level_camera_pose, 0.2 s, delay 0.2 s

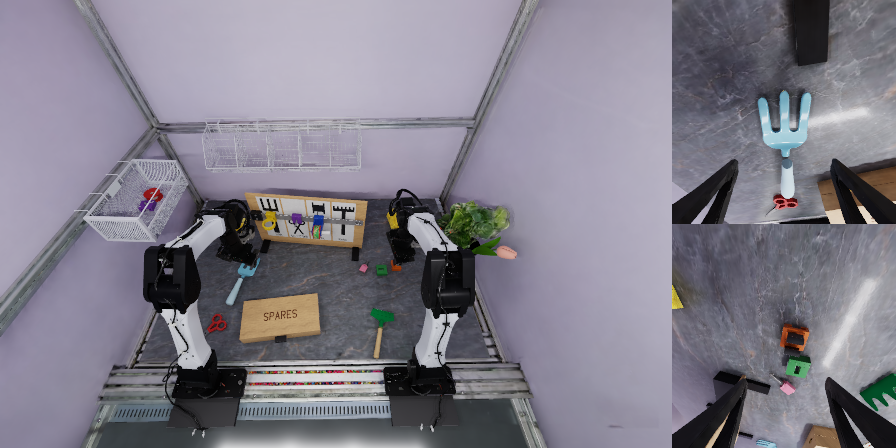R 212 799 512, -6 99 11, 17 12 -98, 78. L -352 822 494, -1 100 0, 97 1 -25, 92. Camera 886, -1 77 63, 100 1 0
R553700378494599511517512402078 L412706374499600500597501475092

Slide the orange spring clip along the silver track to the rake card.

R557704377499600500501500400078 L412706374499600500597501475091
